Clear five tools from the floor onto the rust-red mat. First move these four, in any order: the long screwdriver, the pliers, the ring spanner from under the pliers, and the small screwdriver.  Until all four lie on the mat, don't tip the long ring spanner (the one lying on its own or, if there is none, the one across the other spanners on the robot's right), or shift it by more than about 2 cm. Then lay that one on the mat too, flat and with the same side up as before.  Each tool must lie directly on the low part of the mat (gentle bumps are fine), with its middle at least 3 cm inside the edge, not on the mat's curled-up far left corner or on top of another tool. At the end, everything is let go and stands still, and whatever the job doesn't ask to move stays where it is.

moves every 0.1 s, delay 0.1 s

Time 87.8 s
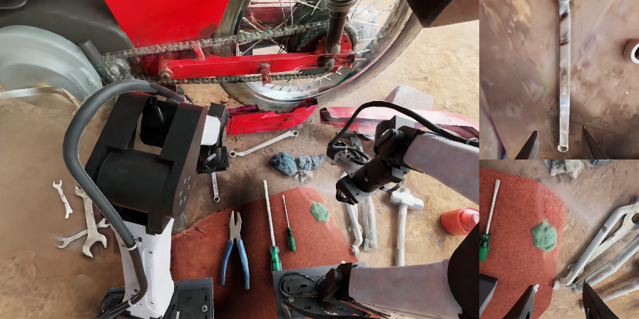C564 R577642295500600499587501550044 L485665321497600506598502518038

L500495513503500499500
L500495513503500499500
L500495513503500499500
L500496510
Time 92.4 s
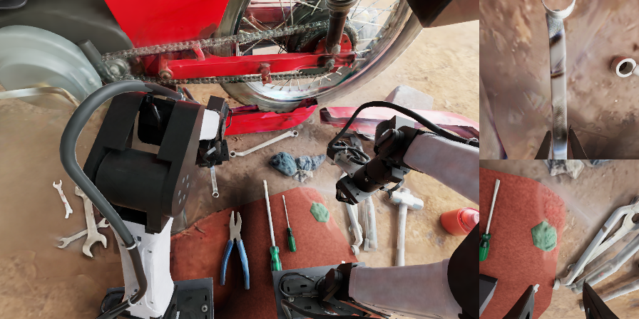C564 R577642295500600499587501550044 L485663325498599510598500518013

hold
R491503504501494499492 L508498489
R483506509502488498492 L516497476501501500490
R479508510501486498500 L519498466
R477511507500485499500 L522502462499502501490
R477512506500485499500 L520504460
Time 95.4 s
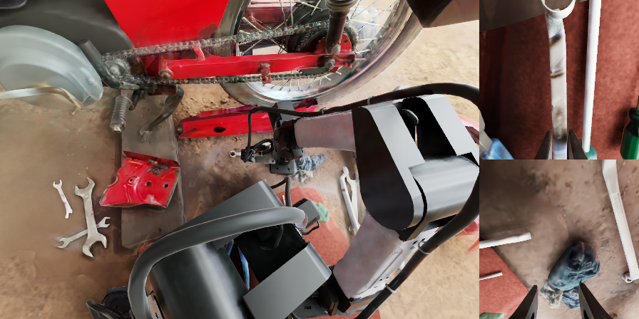C564 R536658327502598518497482598037 L525669273502599515600497507013

R495499545505471496500 L486514491498500505490
R497500541503472496500 L486514491498500505490
R499501535502475497500 L486514491498500505490
R499501530502479498500 L487512492498500505490
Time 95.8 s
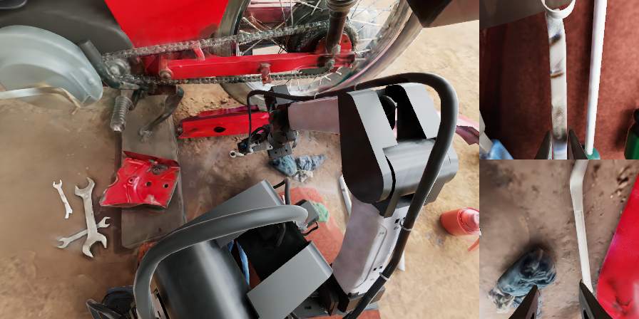C564 R534658341501597523471478593037 L523671272499599514600500507013

R497504523501484499500 L493506496
R496507518501489501500 L498502499
R497509514500493501500
R498508512500496502500
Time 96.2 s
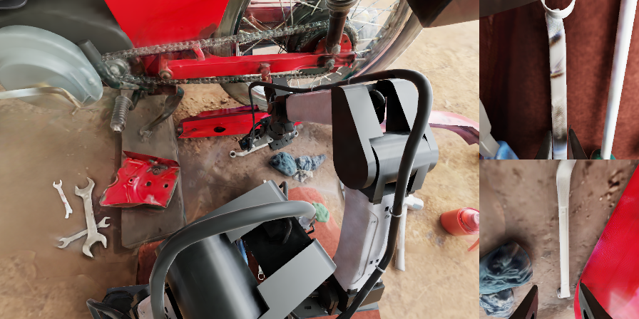C564 R534659347501597524459478589037 L521672271497599513600502507013

R498506513500497502500
R497505513500497502500
R497505512500497502500
R498506510500498502500
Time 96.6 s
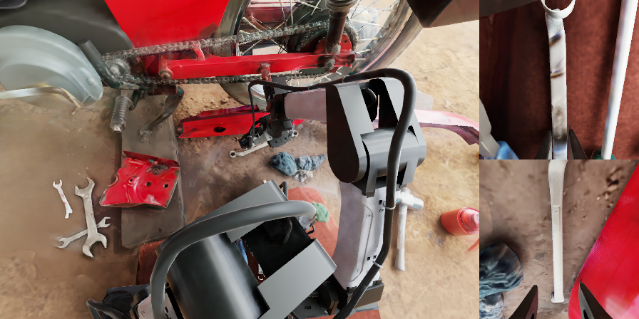C564 R534661350501597525458478588037 L521673271497599513600502507013

R498505507
R499504505
R499502505
R499502504
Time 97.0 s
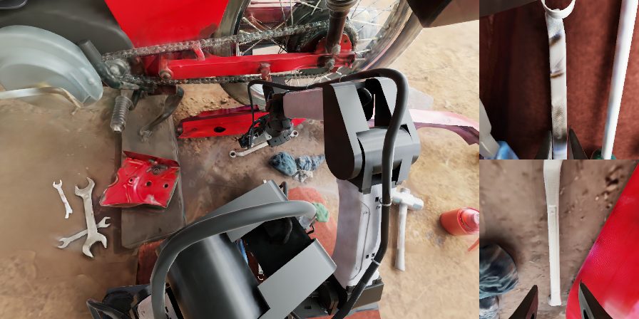C564 R534662351501597525457478588037 L521673271497599513600502507013

R498502504
R498502504
R499501503
hold
hold
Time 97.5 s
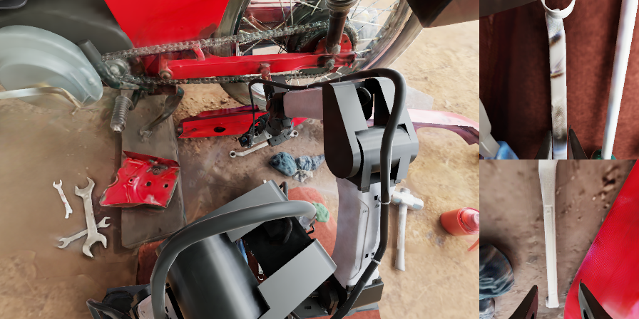C564 R533662352499597525457477587036 L521673271497599513600502507013

hold
hold
hold
hold
L500500500500500500525
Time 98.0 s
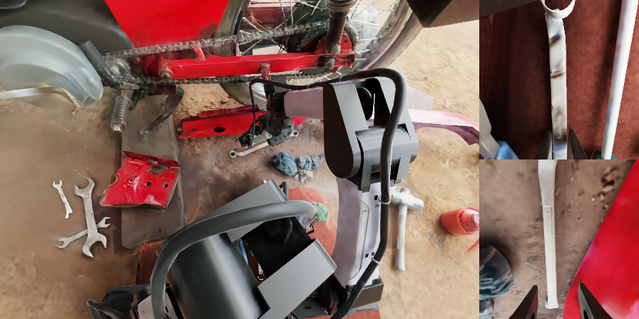C564 R533662352498597525457477587036 L521673271497599513600502507013

L500500500500500500525
L500500500500500500517
hold
hold
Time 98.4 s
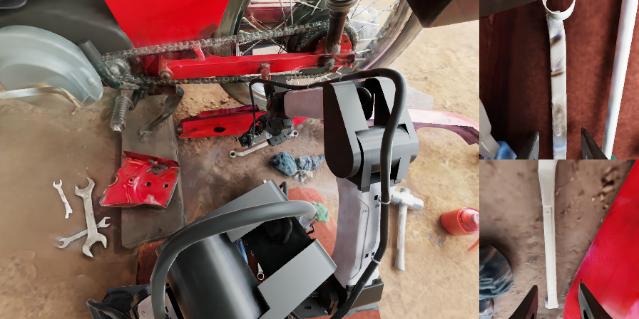C564 R533662352498597525457477587036 L521673271497599513600502507037

hold
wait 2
L505494506
L510487512
R501512501 L512476518
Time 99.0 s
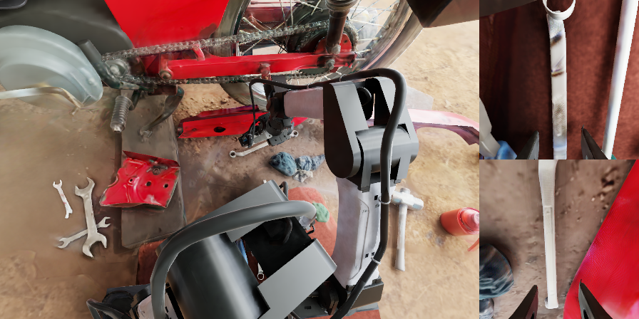C564 R533662352498597525457477587036 L521672271495599512600504507037

R502523502 L513467521502500497500
R502527502 L506458524502500496500
R502524500 L504452527502500494500
R501514502 L503459524502501494500
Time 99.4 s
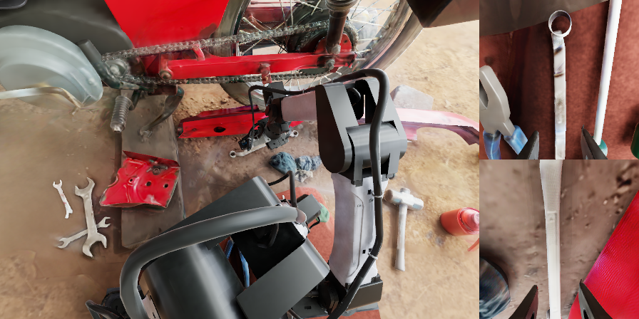C564 R533669352498597524457478588036 L521664274493599511600506508037

R501509502 L495464521501501494500
R500508503 L484467518500501495500
R500507503 L483469516500501495500
R500506503 L476473513499502496500
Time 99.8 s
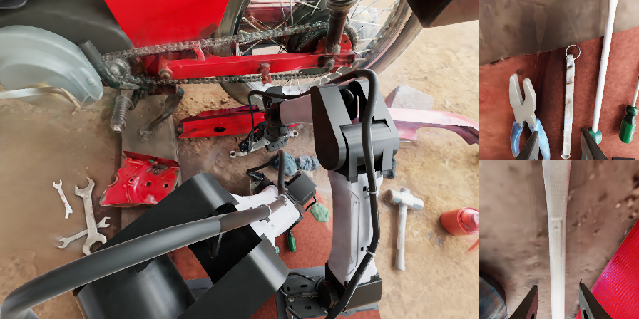C564 R534673352499597523457478588036 L517654280495599512599504510037

R500505503 L468479507498503497500
R500503504 L467484505497502498500
R500502503 L467483504498503497500
R500500503 L465483504497503497500
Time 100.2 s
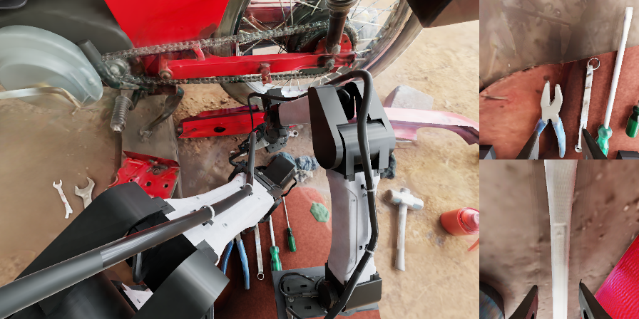C564 R534675352499597523457478588036 L507648283496599511599503511037

R500500503 L467484504498503497500
R500500503501500501492 L482489502499504497500
R500500503501500501492 L493494499499504498500
R500500502501500501484 L498496496498503498500
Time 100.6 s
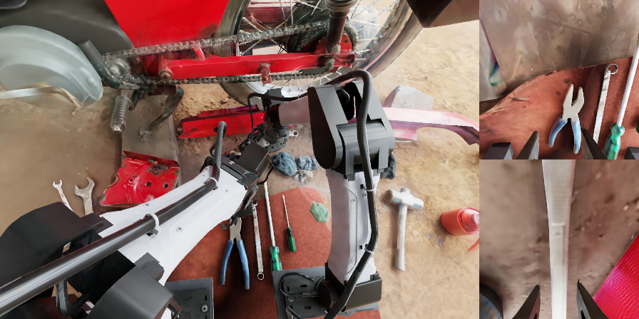C564 R534675353498597524457478588029 L498644285497599510600502510037

R500500501501499500484 L498497497498502498500
R499500499500499500486 L498497498
R500500498500500500489 L498497498
R500500498500500500490 L499496499
